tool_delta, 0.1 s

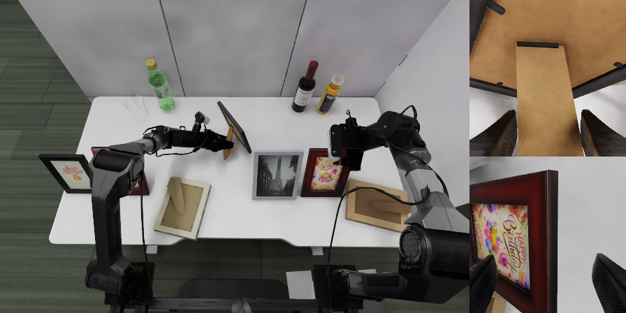R 298 660 345, -20 95 23, 1 -24 97, 73. L -33 783 443, 89 44 14, 40 -56 -72, 48. Camera 848, -1 90 44, 100 1 0

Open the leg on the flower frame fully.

R480503486496494520501 L502501492501496500513
